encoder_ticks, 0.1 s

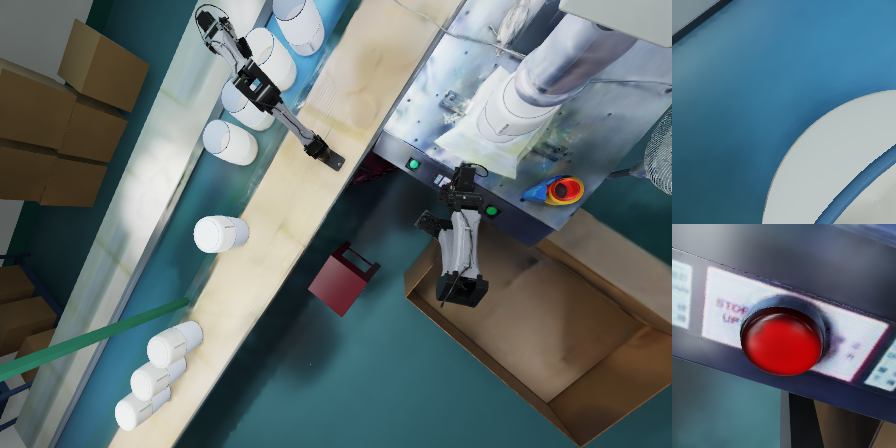R joints 28 50 30 -58 3 9, 133 -242 33, 19 6 -98, 32 -95 0, 0. L joints 74 117 111 -57 5 19, 152 787 155, 21 41 -89, 81 -58 -8, 8. Camera -49 -142 968, -18 22 -96, 55 -79 -28
2366,2621,2389,1390,2079,2154,0,2888,3374,3315,1398,2109,2267,8

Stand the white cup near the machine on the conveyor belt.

2350,2670,2313,1559,2071,2122,0,2885,3372,3291,1423,2102,2267,0
